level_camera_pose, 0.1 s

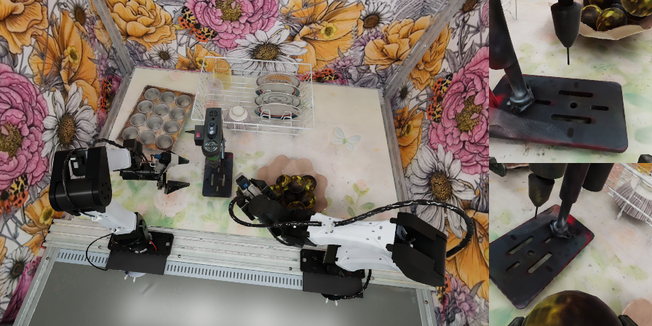R 22 767 310, -45 47 76, 76 -26 60, 57. L -181 813 381, 95 30 11, 12 0 -99, 83. Camera 895, 2 89 46, 100 -2 0
R506692327455547576576474560057 L455703345595530511512500401083

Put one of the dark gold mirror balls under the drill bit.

R498695327459533585586482548054
